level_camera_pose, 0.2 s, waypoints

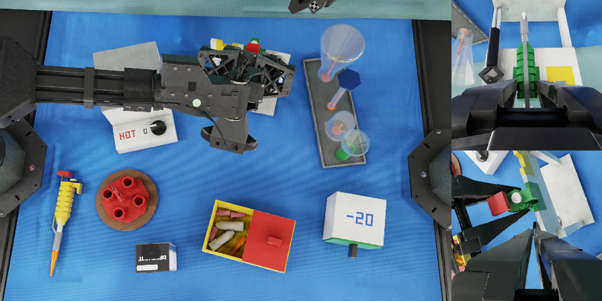R 111 541 390, -59 81 -5, 52 42 74, 0. L 51 638 347, 14 73 67, -97 -2 23, 24. Camera 819, 1 96 27, 100 -1 0
R528635348441581495552542574000 L513659337514573567403498523024

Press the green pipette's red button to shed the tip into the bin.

L513661337515573567403499523000
